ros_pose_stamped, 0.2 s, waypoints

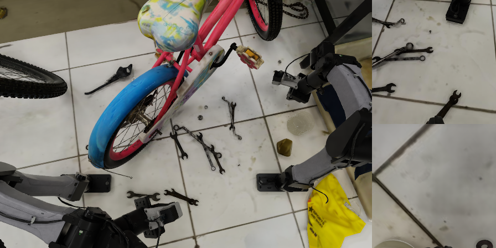R 338 -425 85, -3 10 -99, 89 -45 -7, 12. L -47 38 243, 27 -73 -63, -94 -33 -1, 0. Camera 51 1 874, 21 -1 -98, 0 -100 1
right_pose: {position: {x: 0.3379, y: -0.4253, z: 0.0853}, orientation: {x: -0.851, y: -0.522, z: -0.012, w: 0.051}}
right_gripper: {position: 0.0121}
left_pose: {position: {x: -0.0474, y: 0.0380, z: 0.2435}, orientation: {x: 0.737, y: -0.524, z: 0.353, w: 0.243}}
left_gripper: {position: 0.0000}

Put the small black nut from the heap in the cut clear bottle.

right_pose: {position: {x: 0.3026, y: -0.4540, z: 0.1076}, orientation: {x: -0.887, y: -0.462, z: -0.012, w: 0.014}}
right_gripper: {position: 0.0000}
left_pose: {position: {x: -0.0474, y: 0.0381, z: 0.2433}, orientation: {x: 0.737, y: -0.524, z: 0.353, w: 0.243}}
